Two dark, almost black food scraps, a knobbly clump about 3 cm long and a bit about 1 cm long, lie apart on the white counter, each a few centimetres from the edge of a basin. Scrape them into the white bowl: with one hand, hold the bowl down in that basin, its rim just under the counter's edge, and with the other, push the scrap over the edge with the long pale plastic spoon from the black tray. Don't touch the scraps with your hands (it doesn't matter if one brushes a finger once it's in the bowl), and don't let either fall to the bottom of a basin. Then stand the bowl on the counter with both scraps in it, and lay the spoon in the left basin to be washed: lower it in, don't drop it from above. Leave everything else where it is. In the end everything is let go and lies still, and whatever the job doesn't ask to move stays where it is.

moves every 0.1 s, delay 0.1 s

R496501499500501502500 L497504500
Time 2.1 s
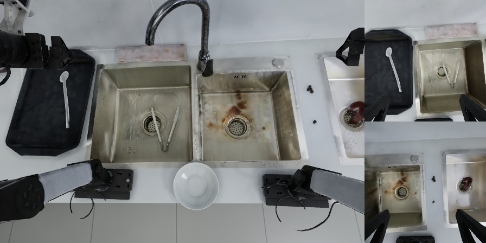C573 R590604318501589545600500497094 L415602322502588548600501495095

R492502498500502505500 L495508499501499500500
R481505496501504511494 L488518498502497500492
R472507494501506517494 L483523497504496500492
R463507491503507521492 L479525498506496501489
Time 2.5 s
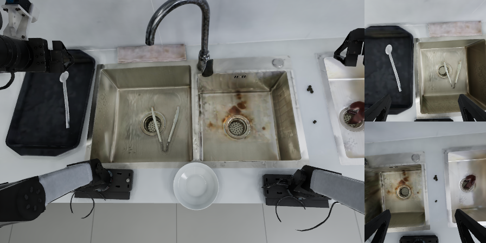C573 R588606318498590544600505494091 L413607321500589546600500498089

R459504491504509524495 L479526502508497501493
R457503491504510526492 L479526504509498501490
R457503493504510526495 L479526505509498501493
R457503494504510527492 L479525506509498501490
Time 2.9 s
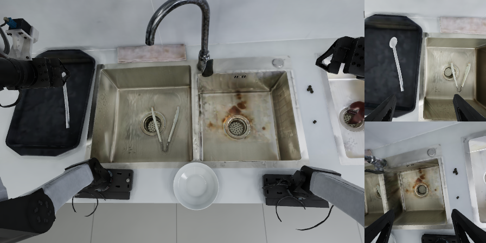C573 R577610314483588545596526486081 L405619318496588547600501506076

R457503495504510527495 L479524507510498501493
R457501496504511527492 L479525507510498501490
R458500496505511527495 L478525506510498501493
R459500497505511527492 L478524507510499502490
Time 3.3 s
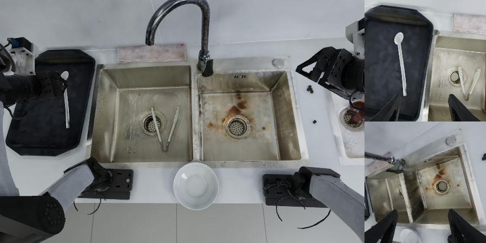C573 R564614311467581548585548477071 L397631317493586550599500513063

R460500497504511527495 L478524507510499502493
R460498499504511528493 L478524508510499502490
R460497500504511528495 L478524507510498503493
R461497500505512528492 L477524508510498503490
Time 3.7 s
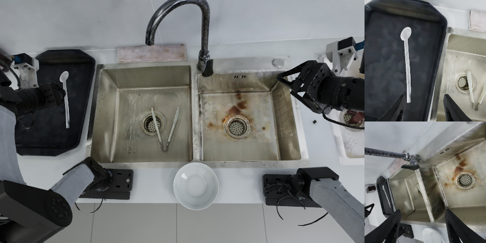C573 R551618307453572552569566470062 L390642316489584553598500520050

R461495501505512528495 L476525508510498503493
R463494502505513528493 L476526508509498502490
R465493505505515527495 L477526508509499502493
R467492506505516527492 L482524509508500502495
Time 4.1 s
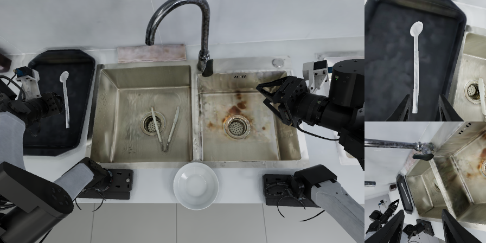C573 R538622303441559555548581466053 L383654315485582556597500526038

R468491506506517528494 L486523509508501503500
R470489508506517528492 L492520510507502503500
R474487510506517527495 L495517509506503503500
R482482512506516523500 L496511509506503503500
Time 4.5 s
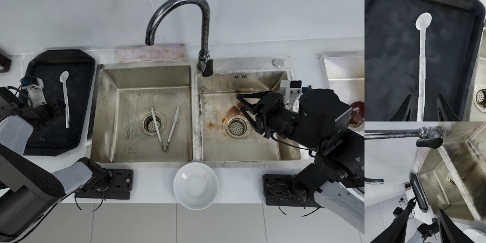C573 R525627300434546560527588462043 L379664315484580557596499528035

R487481516506514519500 L497508508505503502500
R490482517506511515500 L498507506504503502500
R491487516505509511500 L499508505504502501500
R491490512504506508500 L500508504503502500500
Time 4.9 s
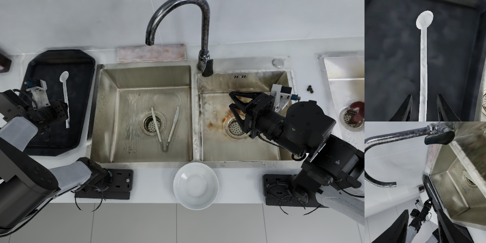C573 R520626302434535567510592462042 L378667316482579559596501528035

R492490509504505507500 L501507503503502500500
R495489507505504506500 L501503503502502500500
R496491507504503505500 L501503503502502500500
R496493508504502504500 L501503503502502500500
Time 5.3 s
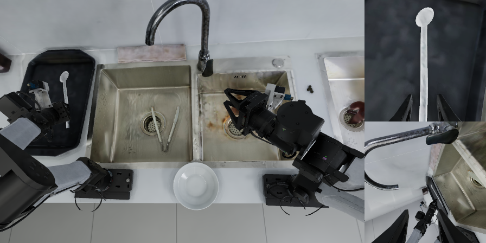C573 R517626305435532569505592462042 L378670316482578560596501528035

R495494508503502503500 L502506502
R496494507503502502500 L503505501
R498494505503502502500 L502503502
R500492504503501502500 L502501502
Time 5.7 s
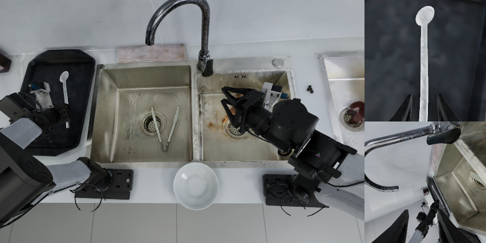C573 R516627306436531570504592462042 L378671316482578560596501528035

R500491503503501502500 L502501502
R500493502503501502500 L503501501
R499493501503501502500 L503501501
R500493502502501502500 L503501501
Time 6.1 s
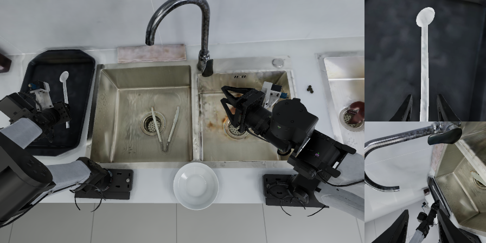C573 R515626306436530570503593463042 L378671317481577561596502528035

R501494502 L503501501
R501494502 L503501501
R500494501 L503501501
R500495501 L503501501
R500494501 L503501501
R501495502 L502501500
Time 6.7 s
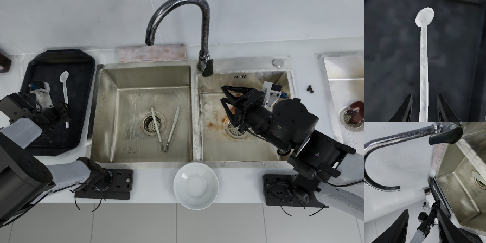C573 R515626306435530570503593463042 L378671317482577561596501527035

R501495502
R501495501
R500495501
R500495501
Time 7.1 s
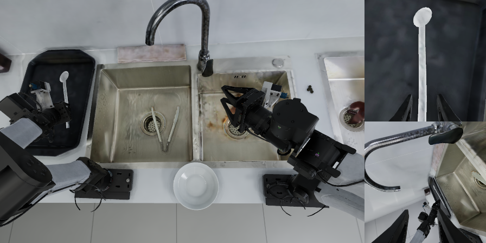C573 R515626306435530570503593463042 L379671317483577561597501526035

R501495502 L499503500
R501495502 L499506500
R500494501 L499511500
R500495501 L498513500
R500495501 L497511501
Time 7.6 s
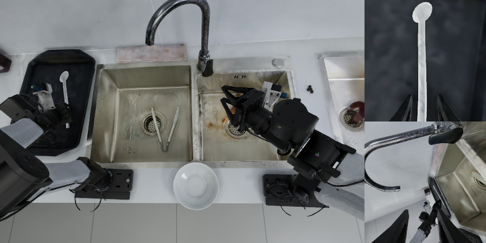C573 R515626306435530570503593463042 L379674316484578561597500526035

R501495502 L495507502
R501495502 L497504501501500501465
R501495502 L499504498500500500465
R500495501 L502505497499500499486
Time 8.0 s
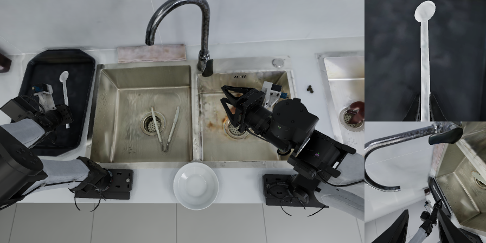C573 R515626306435530570503593463042 L377675317482576563597501526014

R500495501 L503504497499500499487
R500495501 L503505497498500499487
R500495501 L503499497
R500495501 L503493497
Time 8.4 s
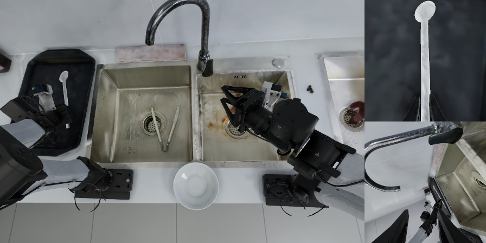C573 R515626306435530570503593463042 L377675317482576563597501526014

R501495502 L506477497498500497490
R501495502 L509462498498500496490
R501495502 L518446501499500491490
R500494501 L529441502498500486490
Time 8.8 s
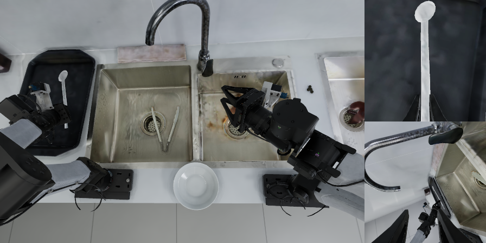C573 R515626306435530570503593463042 L378669316483576562597500526014

R500495501 L548451498496499478490
R500495501 L563462494494499472490
R501495501 L566476490492498471490
R501495501 L561481490492497473490
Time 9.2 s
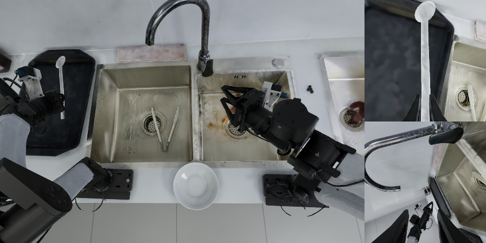C573 R515626307435530570502593463042 L389652319496577564596486524014

R501495501 L554483491494497476490
R501495501 L537485494496496483490
R501495501 L535483496497496484490
R501495501 L538480498498496484490
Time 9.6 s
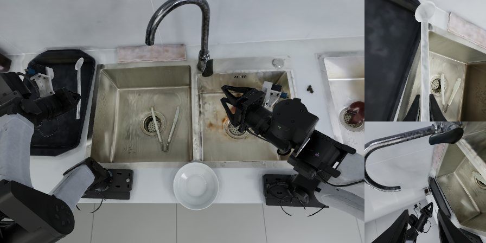C573 R515626307436530570502593463042 L404649317512580559591468525014

R500496501 L545477499498497483490
R500496501 L534479499499497487490
R500497501 L533479498499496486490
L535480497498496485490
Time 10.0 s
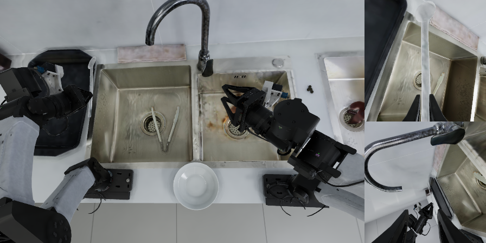C573 R516625307436529571502593464042 L416645317522578558586456526014

L544478496499497483490
R499498500 L533480497499497487490
R499498500 L532481495499496486490
L535482493497496485490
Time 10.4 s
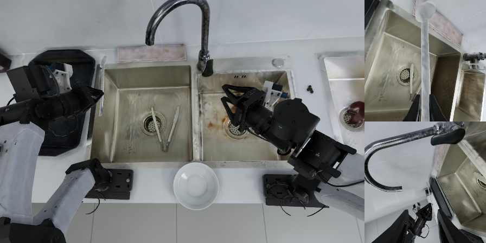C573 R516625307436529571501593464042 L427641317532575557580446527014

L543480491498497483490
L532484492498497486490
L531486493498495486490
L534487492497495485490
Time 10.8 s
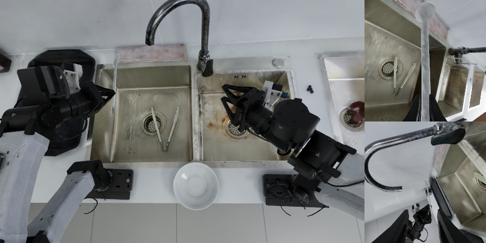C573 R516625307436529571501593464042 L438637315542571557572436527014

L542485491497496483490
L527486495498495488490
L525486498498493488490
L528486498498493487490
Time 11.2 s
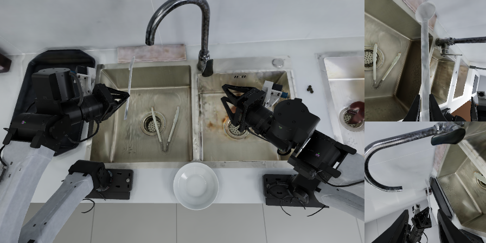C573 R516625307436529571501593464042 L450633311553566554562427528014

L537484495499494485490
L526485498500493488490
L525483501500491487490
L528482502500491486490
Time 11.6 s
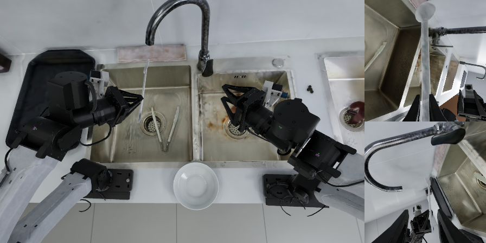C573 R516625307436529571501593464042 L462631308561560552553421530014

L537480499500493484490
L526482501501493487490
L525480504501491486490
L529480504501490485490
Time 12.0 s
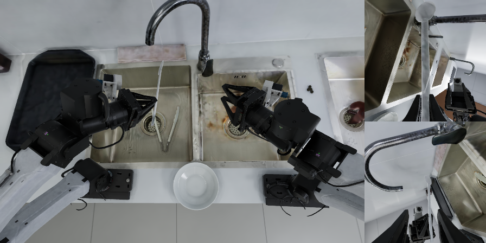C573 R515624307436528571501593464042 L472628305568553551543415531014

L538480500500492483490
L528482502501492485490
L526479506501490484490
L529476504501491482490
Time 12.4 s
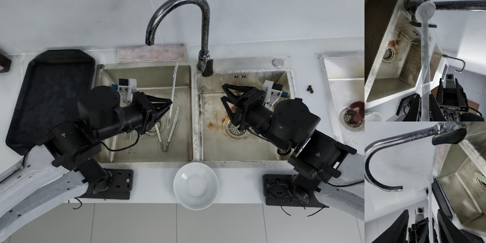C573 R515624307436528571501593464042 L483627303573547550534412534014

L538473500501492480490
L528475501502493483490
L528474503501492483490
L528475503501492483490
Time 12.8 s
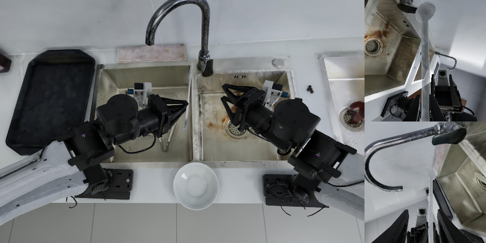C573 R515624307436528571501593464042 L494625301577540550524409535014

L531474501501493483490
L526474501501493485490
L520472504502492486490
L518471504503493487490
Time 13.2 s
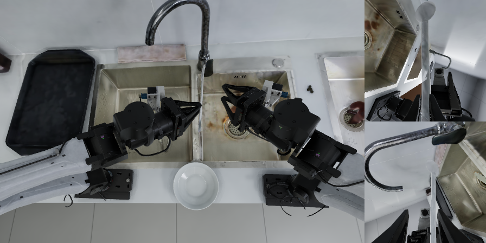C573 R515624307436528571501593464042 L503625299579534551516409537014

L517471504503494488490
L515471504503495489490
L513470504502495489490
L512472503502495490490
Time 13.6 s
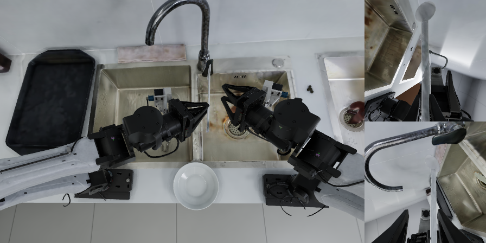C573 R515624307436528571501593464042 L507624299580531552511408537014

L510474503502495491490
L509476502502496492490
L509477502502496493490
L509477502502496493490
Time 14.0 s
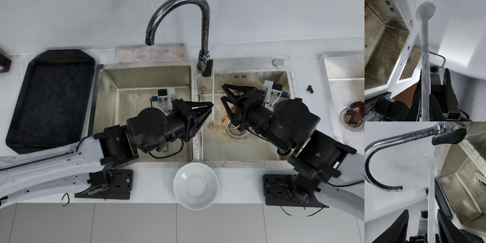C573 R515624307436528571501593464042 L510623299580529553509407536014

L507478503502496493490
L505478504501496493490
L503478504501496493490
L503479503501496494490
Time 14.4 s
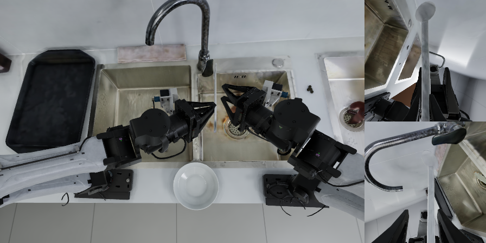C573 R515624307436528571501593464042 L511623299580528553508407536014

L503479503502497494490
L503480503502497494490
L503480503502497494490
L503480503501497494490
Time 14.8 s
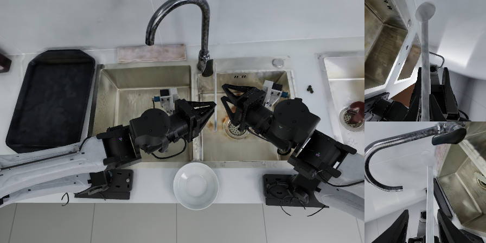C573 R515624307436528571501593464042 L511622299580527554508407536014

L503481503501497494490
L503481503501497495490
L503481503501497495490
L503481503501497495490
L502482503501497495490
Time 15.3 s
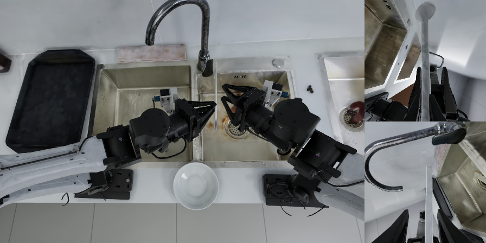C573 R515624307436528571501593464042 L511622299580527554507407536014

L502483502501497495490
L502485502501497496490
L501487501501498496490
L501487502501498496490
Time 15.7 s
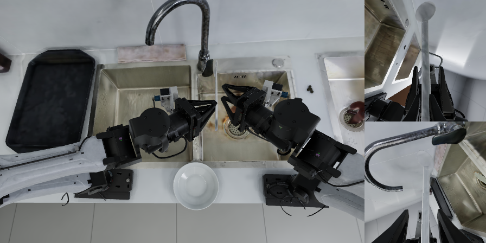C573 R515624307436528571501593464042 L511620299580526554506407536014

L501488502501498496490
L501488502501498496490
L501488502501498496490
L501488502501498496490
L501488502501498496490
L501488501501498497490
L501490501501499497490
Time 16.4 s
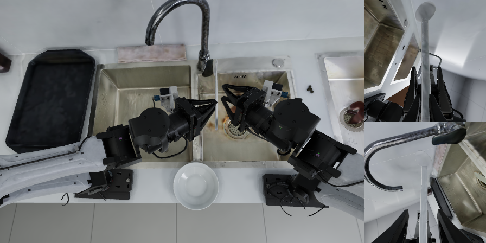C573 R515624307436528571501593464042 L511619300580525555504407536014

L501493500
L500497500
L500498500
hold
